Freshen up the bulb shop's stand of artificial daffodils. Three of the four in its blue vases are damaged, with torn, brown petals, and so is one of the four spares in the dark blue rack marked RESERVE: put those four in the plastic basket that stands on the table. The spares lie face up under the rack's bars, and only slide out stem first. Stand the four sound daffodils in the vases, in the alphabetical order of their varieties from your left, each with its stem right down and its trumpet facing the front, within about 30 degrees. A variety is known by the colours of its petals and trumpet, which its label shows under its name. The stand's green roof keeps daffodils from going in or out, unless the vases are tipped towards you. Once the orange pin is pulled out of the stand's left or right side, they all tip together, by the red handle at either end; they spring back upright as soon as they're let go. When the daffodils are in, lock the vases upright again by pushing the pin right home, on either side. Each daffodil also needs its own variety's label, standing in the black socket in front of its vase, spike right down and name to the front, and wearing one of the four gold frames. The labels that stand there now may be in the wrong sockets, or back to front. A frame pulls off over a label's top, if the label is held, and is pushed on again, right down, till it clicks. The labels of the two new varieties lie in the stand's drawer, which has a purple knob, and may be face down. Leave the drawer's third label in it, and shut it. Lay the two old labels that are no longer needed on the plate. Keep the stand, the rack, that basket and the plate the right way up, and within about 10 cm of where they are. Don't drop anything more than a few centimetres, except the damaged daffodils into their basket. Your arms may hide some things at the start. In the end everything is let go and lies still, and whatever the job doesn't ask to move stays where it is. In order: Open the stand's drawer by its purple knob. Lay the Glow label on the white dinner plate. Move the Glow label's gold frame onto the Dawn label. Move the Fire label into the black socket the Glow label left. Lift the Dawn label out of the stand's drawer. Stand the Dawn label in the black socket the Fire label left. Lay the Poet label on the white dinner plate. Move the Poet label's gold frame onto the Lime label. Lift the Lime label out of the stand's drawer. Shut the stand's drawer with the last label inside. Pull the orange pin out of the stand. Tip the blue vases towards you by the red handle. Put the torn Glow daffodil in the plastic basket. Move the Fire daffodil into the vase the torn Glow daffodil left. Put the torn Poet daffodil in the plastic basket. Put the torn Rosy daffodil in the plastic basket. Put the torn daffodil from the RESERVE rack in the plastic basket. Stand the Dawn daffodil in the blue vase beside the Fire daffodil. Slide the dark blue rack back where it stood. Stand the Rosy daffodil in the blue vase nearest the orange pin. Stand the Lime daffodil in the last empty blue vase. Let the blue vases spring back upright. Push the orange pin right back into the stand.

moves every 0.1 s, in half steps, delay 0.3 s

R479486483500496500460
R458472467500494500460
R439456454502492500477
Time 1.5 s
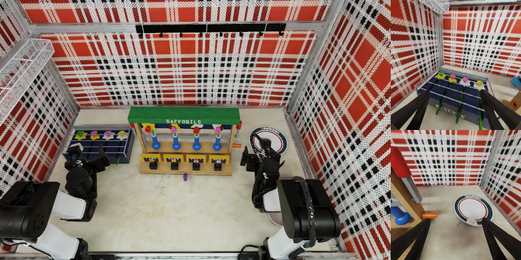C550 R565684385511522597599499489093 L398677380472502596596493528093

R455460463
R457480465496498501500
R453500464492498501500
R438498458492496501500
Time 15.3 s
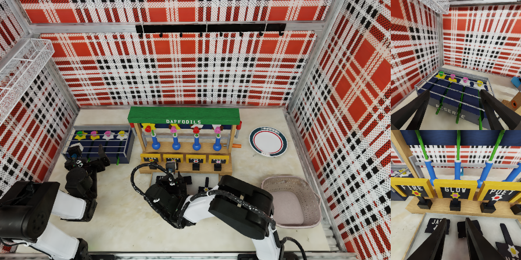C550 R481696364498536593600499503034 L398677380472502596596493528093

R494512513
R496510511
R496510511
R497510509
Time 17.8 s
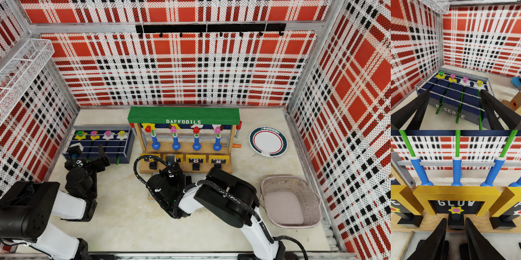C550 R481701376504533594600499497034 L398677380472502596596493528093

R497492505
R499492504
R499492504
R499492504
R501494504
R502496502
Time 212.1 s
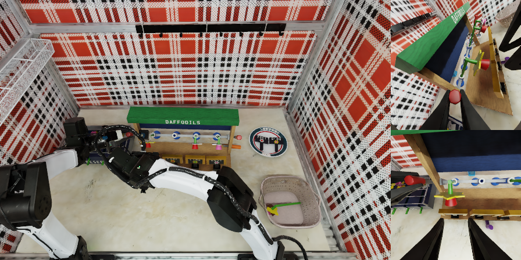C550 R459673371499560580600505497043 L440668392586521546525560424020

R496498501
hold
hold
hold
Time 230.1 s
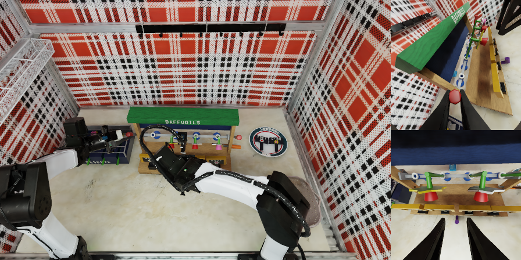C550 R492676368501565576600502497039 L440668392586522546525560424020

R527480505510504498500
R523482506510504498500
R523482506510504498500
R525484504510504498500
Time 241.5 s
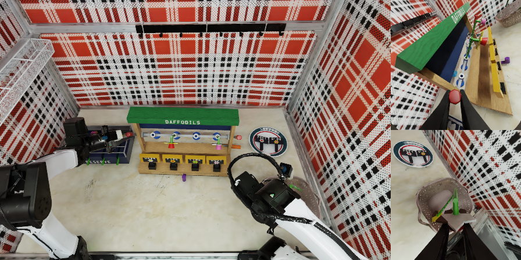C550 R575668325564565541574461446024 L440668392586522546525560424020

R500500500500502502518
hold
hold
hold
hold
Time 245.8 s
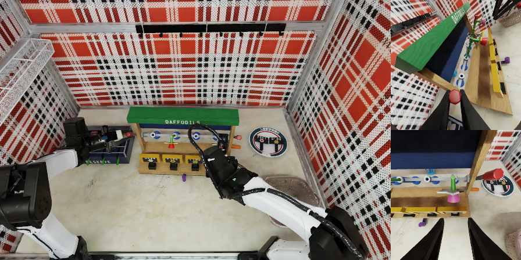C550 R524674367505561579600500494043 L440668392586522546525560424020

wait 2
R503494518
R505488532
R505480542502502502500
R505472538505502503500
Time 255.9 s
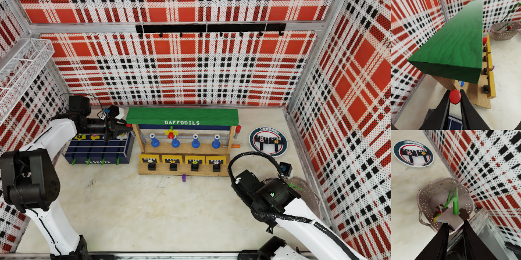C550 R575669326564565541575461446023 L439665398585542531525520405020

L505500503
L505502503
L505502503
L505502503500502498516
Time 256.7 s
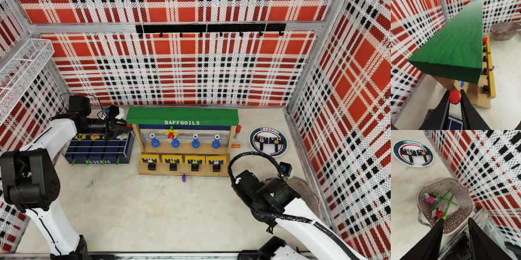C550 R575669326564565541575461446044 L440666399586541530524519405034

L498490500507498503500
L466480494507490503500
L434472485507480505500
L413498481492462512500
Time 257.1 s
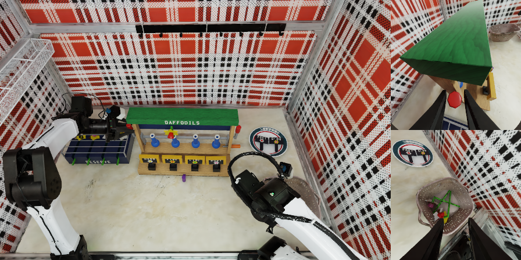C550 R575669326564565541574461445044 L440667399586541529524518405034

L400530487477446518500
L401568491463434523500
L400592495453426524500
L389596493453418522500
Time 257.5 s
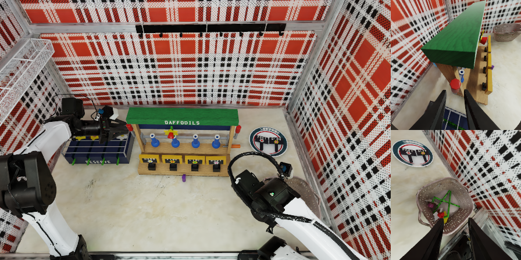C550 R575669326564565541574461445044 L431665396581543539536516408034

L379588493455412524500
L374578485461408523500
L373572480465406522500
L369566470471404521500
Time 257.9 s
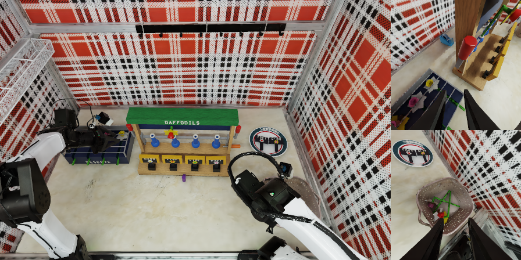C550 R575669326564565541574461445044 L419680392561562549564498423034

L366562464474402523500
L365556457479400522500
L365550450482398523500
L397530465491424520500
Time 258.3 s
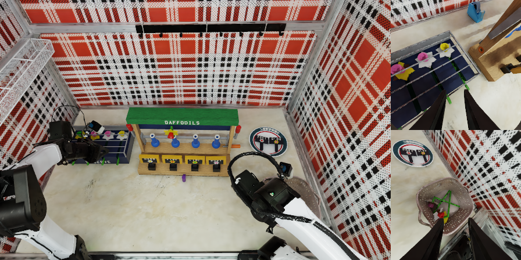C550 R575669326564565541574461446044 L404692386533577555590492457034

L426508484499450516500
L451494500504472513500
L464490500504482511500
L469492497504486510500
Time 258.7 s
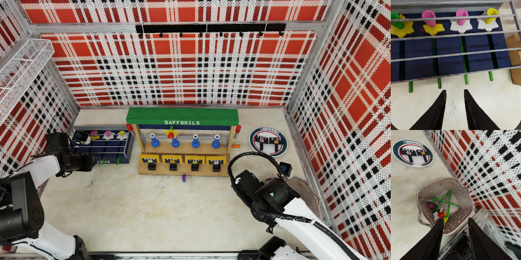C550 R575669326564565541574461446044 L392700379508584554600495492034

L471492497504488510500
L477494498503492508500
L487498498501496506500
L494502499
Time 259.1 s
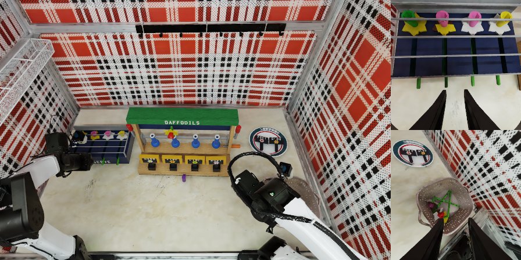C550 R575669326564565541574461446044 L389699379503583555600498498034

hold
hold
hold
hold
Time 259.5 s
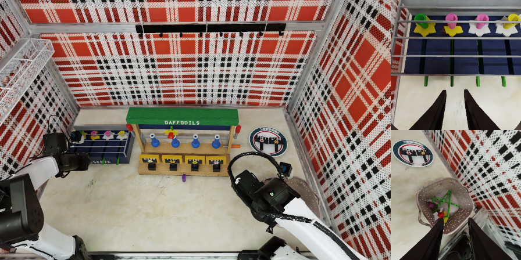C550 R575669326564565541574461446044 L387698379499583556600501500034

L495520505
L489534508502502498500
L490542510
L494550513500506498500
L501544518500508498500
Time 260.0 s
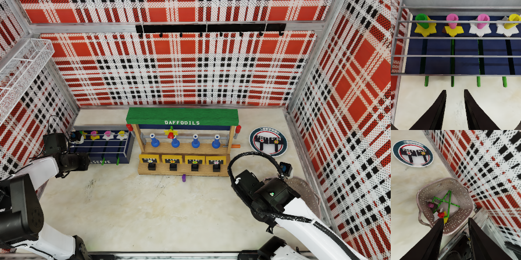C550 R575669326564565541574461445044 L386699380498582557600501501034

L503536520500508498500
L503528516500506498500
L507524515499506496500
L509522515499506496500
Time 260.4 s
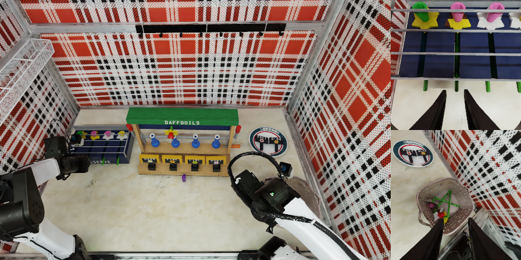C550 R575669326564565541574461445044 L384705381498583556600501501034

L509524517499506496500
L511524518499506496500
L511520516500506498500
L511514514502506498500
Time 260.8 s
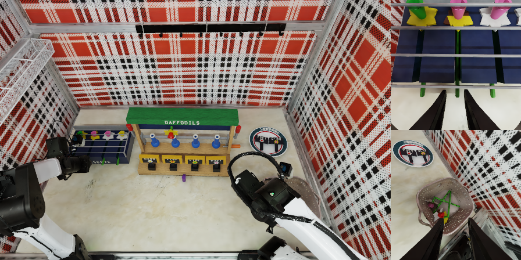C550 R575669326564565541574461445044 L384707382499583556600501501034

L510508512
L510510510
L511512506497506496500
L511512504497504496500
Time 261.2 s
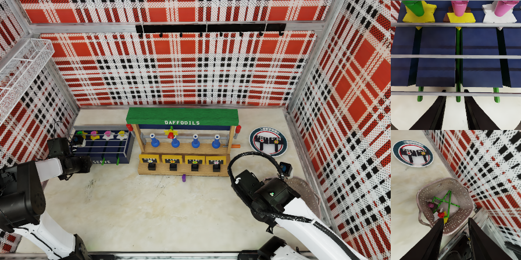C550 R575669326564565541574461445044 L384708383498582557600501501034

L511510504497504496500
L509504505
L507500507
L503496506
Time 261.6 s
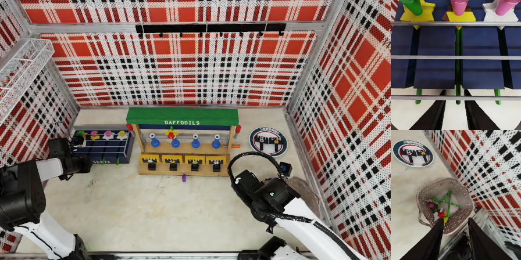C550 R575669326564565541574461445044 L384710383500583556600500500034

L501496504
hold
hold
hold
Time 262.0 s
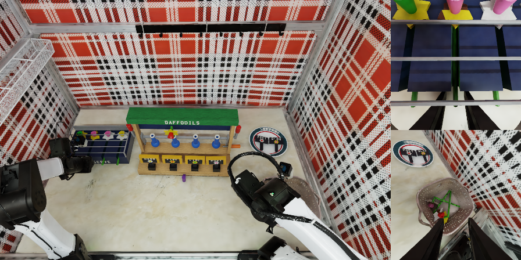C550 R575669326564565541574461445044 L385710384501582557600500499034

L500500500500500500466
L500500500500500500466
L500500500500500500487
L500500500500500500494
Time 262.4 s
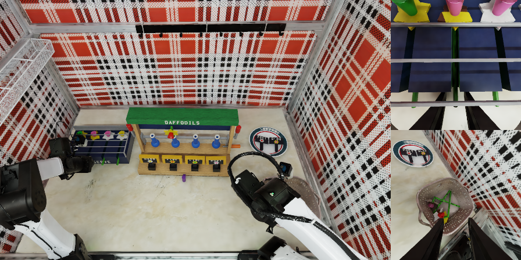C550 R575669326564565541574461445044 L385710384501582557600500499013

L500500500500500500494
L500500500500500500494
L497500482
L494500465
L494500440
L498500421
L498498407
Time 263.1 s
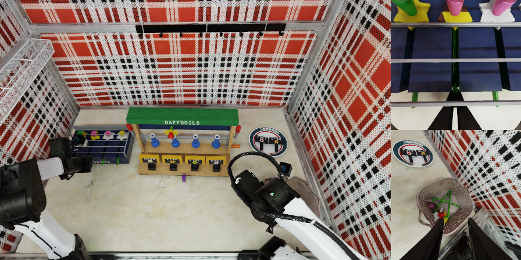C550 R575669326564565541574461445044 L385710384501582557600500498007

L499498403
L499498401
L501500400
L500500429
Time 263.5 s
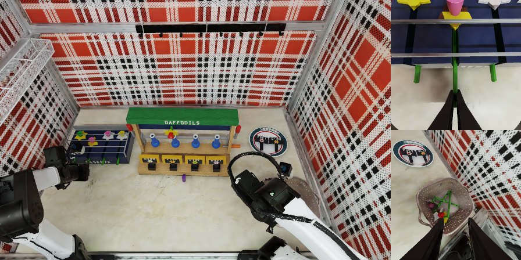C550 R575669326564565541574461445044 L385710371501582557600500498007

L501504433
L501504437
L502506431
L503506447
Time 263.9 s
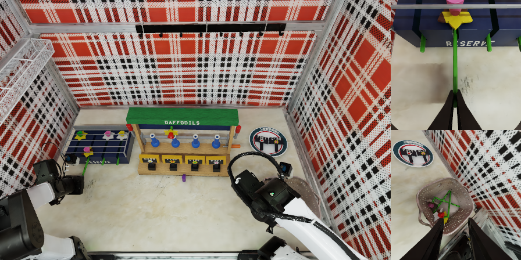C550 R575669326564565541574461445044 L384709360501582558600500498007

L502506455
L505506459
L507506456
L507508460
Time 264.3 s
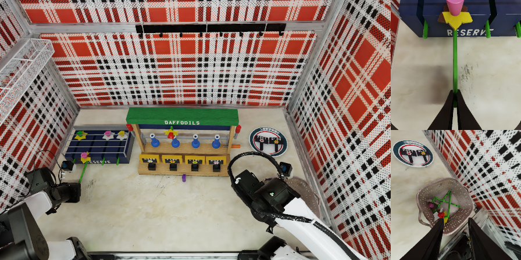C550 R575669326564565541574461445044 L384708353501582558600501498007

L510510464
L510510466
L510510466
L508508466
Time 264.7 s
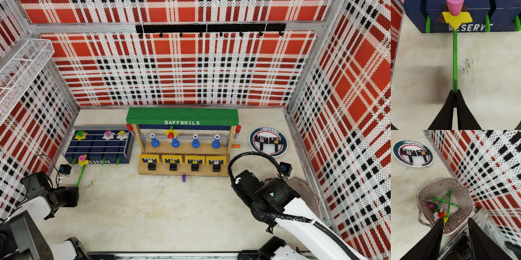C550 R575669326564565541574461445044 L383708349500581558600501498007

L509510472
L510510478
L511510482
L509508484
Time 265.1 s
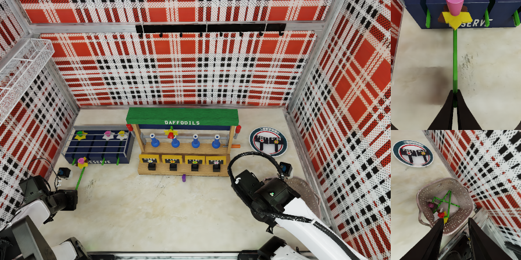C550 R575669326564565541574461445044 L383708346500581558600501498007

L507508484
L508508486
L506506489
L505504493
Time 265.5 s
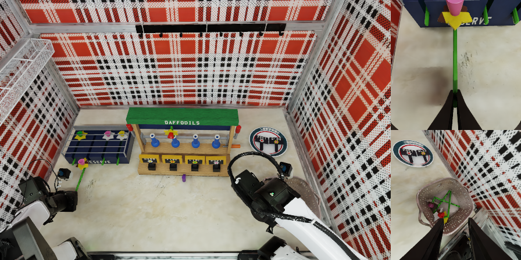C550 R575669326564565541574461445044 L384708345501582558600501498007

hold
hold
hold
hold
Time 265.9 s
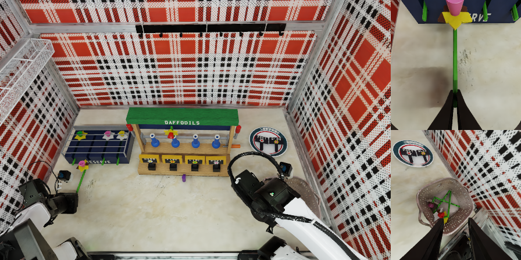C550 R575669326564565541574461446044 L385709344502582557600499498007

R466500514508502525500 L519458503510516508494
R429500526514504548500 L538414508517536517494
R397498538521506572500 L561386524529552525494
R379502539521508584500 L578378539531562527494
R366496537516508591500 L595394546531566525494
R358488537514506593500 L600406552530566523494
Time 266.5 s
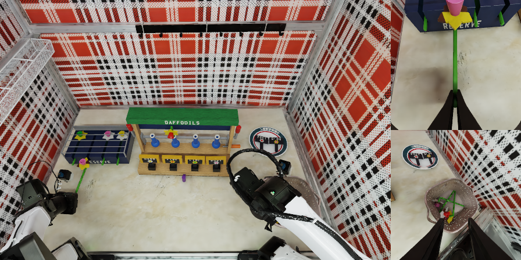C550 R568667329554571545579476444044 L388699345502576564599509487007

R348474535511504596500 L605410553537562524494
R343466531507502596500 L605406557541560523494
R340452526503498597500 L609398556548558522494
R339438520503496597500 L608388558554554521494
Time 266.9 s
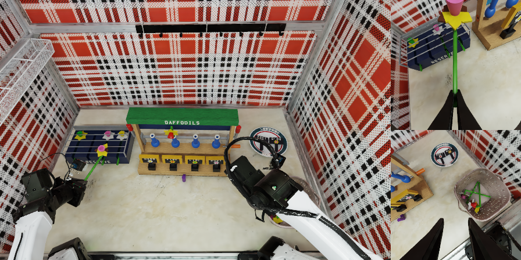C550 R550664335524583550580512442044 L404686352518567572586524456007

R340424512498490596500 L612384551558552518494
R341414505496488594500 L613382545562550516494
R345404498493484590500 L614380535563548513494
R348394490493480588500 L614380527563546511494
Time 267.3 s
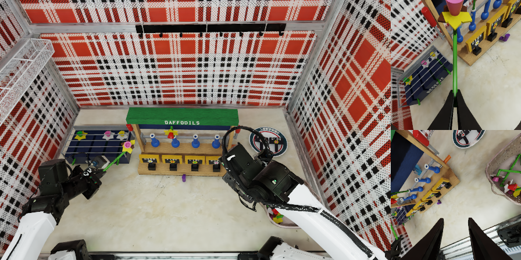C550 R530656338488584552569545443044 L424675357539556574565541435007

R357384482490476585500 L614378513564546507494
R364376475490472583500 L614376502565546503494
R372368465488468581500 L612374489567544499494
R379362456487464579500 L614372476568546496494
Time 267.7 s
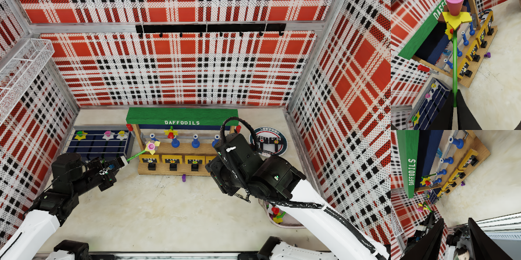C550 R510643337454575548551566445044 L443663358559540570541559431007

R411394467492472560500 L579394486554532495494
R441430478495480541500 L542418499537516493494
R465460488498488525500 L516440509523504494494
R474470492499490518500 L508452511517500493494
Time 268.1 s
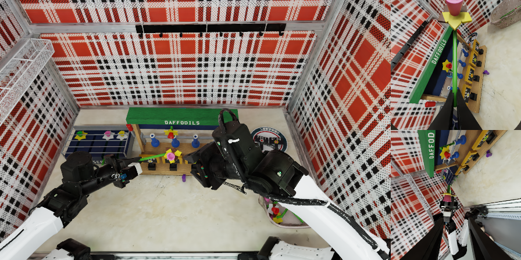C550 R495627333427557537534577446044 L461652354576524561524576440007

R479474494501492516500 L506456511513500494494
R481474495502492514500 L506460509513500494494
R483476497504494511500 L505466507511498494494
R489484498503496508500 L503478504508498497494
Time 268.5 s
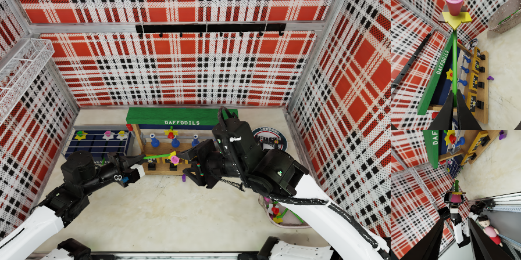C550 R493625332423554534530578445044 L462649354577520561523580444007

R494490499503498506500 L500490502
R498494500 L500496502
hold
hold
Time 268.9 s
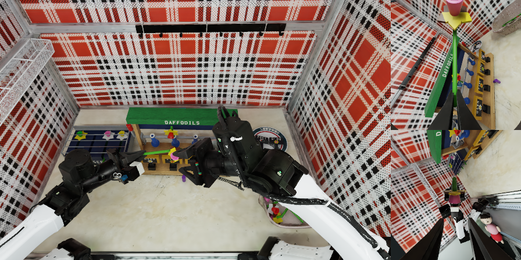C550 R491623332420550533528580447044 L462644355577515561525582448007

R502504500 L498504502
R502504500
R502504500
R502504500
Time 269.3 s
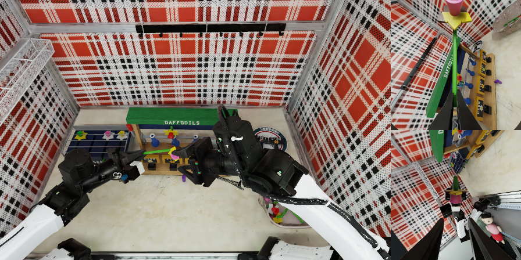C550 R490622332419549533527581447044 L462644355577515562525582449007

R502504500
R502504500
R502504500
hold
R502504500
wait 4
R503510518
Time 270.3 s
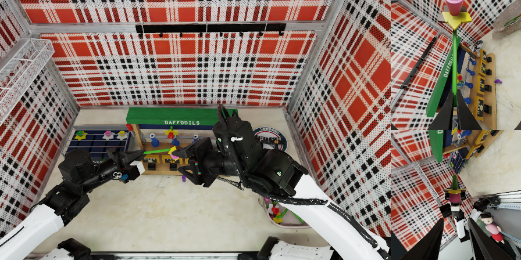C550 R490622332419549533527580447044 L462644355577515562525582449007

R504516534498502500500
R503518542
R498512533
R488512524
R483512521
R482512523500496500500
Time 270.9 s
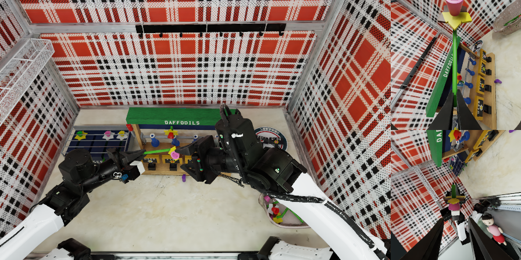C550 R492625336420550534526579445044 L462644355577516562525582448007

R485508521
R485508517
R484504513
R480504512
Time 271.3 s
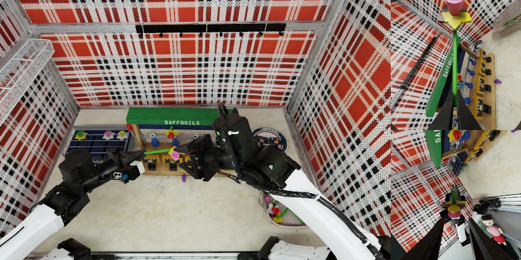C550 R490627338420550532527578444044 L462644355577516562525582448007

R478508514
R482510511
R485508509
R489504508
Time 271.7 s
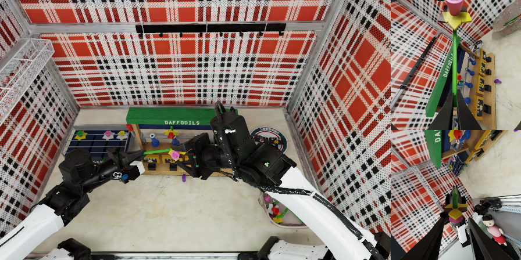C550 R489627339419550532527579445044 L462644355577516562525582448007

R491504508
R493504507
R493504507
R493504507
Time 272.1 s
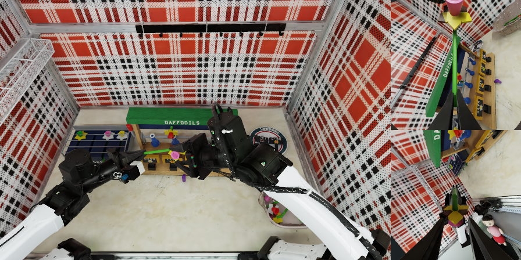C550 R488627339419549532527579445044 L462644355577516562525582448007

R497502507
R499500504
hold
hold
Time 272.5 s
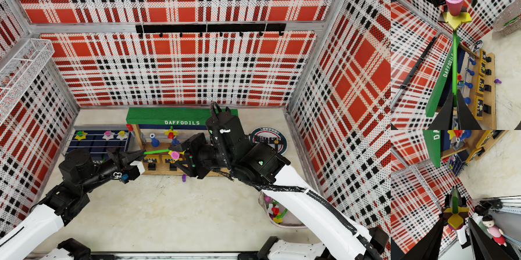C550 R487628340419550531527579445044 L462644355577516562525582448007

hold
hold
R502498500502500500460
R502498500500500500460
R502498500500500502477
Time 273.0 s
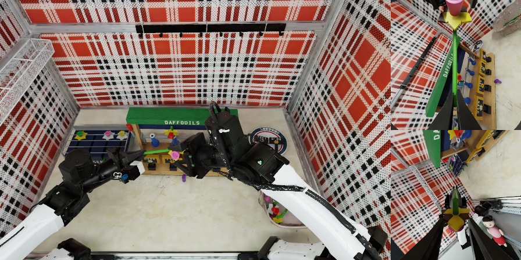C550 R487628340419550532527579445034 L462644355577516562525582448007

R502498500500500502477
R500498500500500500477
L500500500500502500524
L500500500500502500524
L502500498500502500518
hold
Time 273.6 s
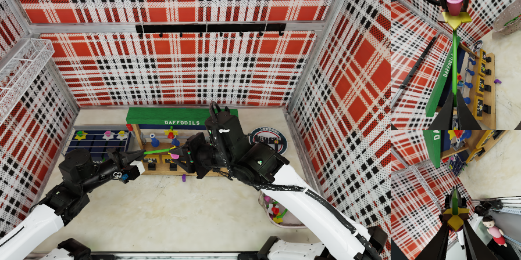C550 R487628340419550532527579445024 L462644355577516562525582448011

hold
hold
L465508500498496500500
L431516498496494499500
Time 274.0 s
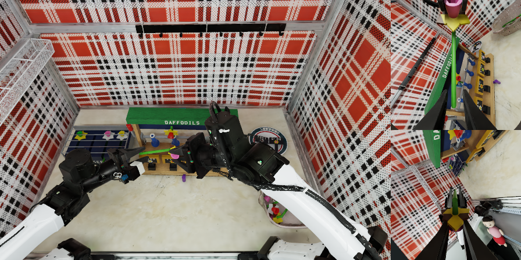C550 R487628340419550532527579445024 L463645355578516561525581447029

L420538520475482494500
L437568533453474488500
R534516531506520487490 L456598550432466481500
R566532564512542476490 L456610560421456477500
R599550578516558461490 L443610567419442476500
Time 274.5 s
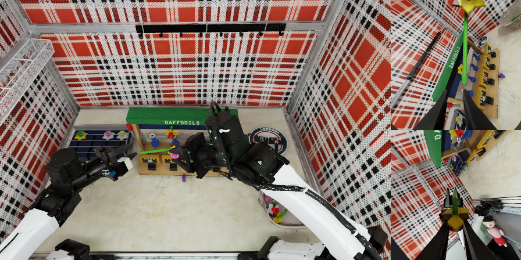C550 R486628340419549532527579445024 L451644358571516568533578447029

R619562579516566451490 L434600566423432477500
R636576560512566441490 L427590559429426476500
R650582547509564437490 L422596554431422477500
R661584527504560432490 L415604545433418479500
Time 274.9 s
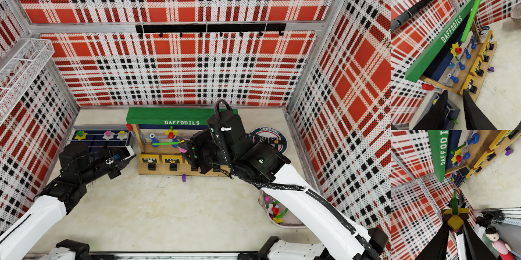C550 R496632349435556551525579444024 L445662368559539571553548430029

R666582512502558429490 L411606538436416481500
R665580490497550425490 L407606528440412484500
R666580475493546422490 L404606521443410488500
R667576459486540421490 L400606509446406491500
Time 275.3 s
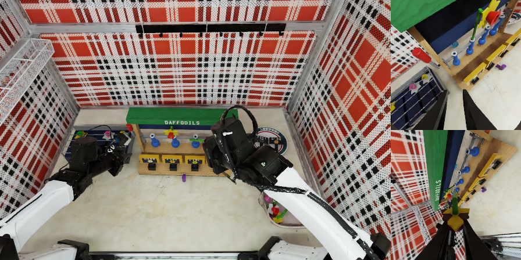C550 R516643355471568568530574439024 L435678375537559571580518443029

R667570447484536420490 L397606502448404493500
R663564431480530418490 L422572493465428498500
R658560418475524417490 L448540491480454501500
R654554406467518416490 L472514489492476503500
